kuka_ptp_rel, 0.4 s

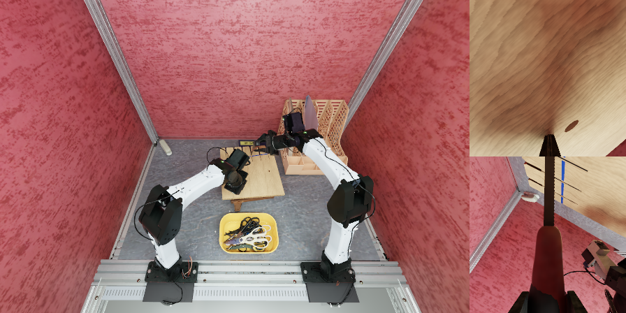R joints 18 112 107 -41 -46 107, 436 -31 272, 23 83 -51, -86 -8 -51, 29. L joints -38 102 81 -45 4 -96, 323 28 134, 27 -32 -91, 77 -49 40, 0. Camera -121 62 885, 63 0 -77, 0 -100 0

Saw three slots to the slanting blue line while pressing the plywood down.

R: PTP_REL {A1 -0.20, A2 3.07, A3 6.27, A4 -3.23, A5 -0.05, A6 -0.22}
R: GRIP(0.0)
L: PTP_REL {A1 -0.10, A2 -0.06, A3 -0.12, A4 0.10, A5 -0.19, A6 -0.44}
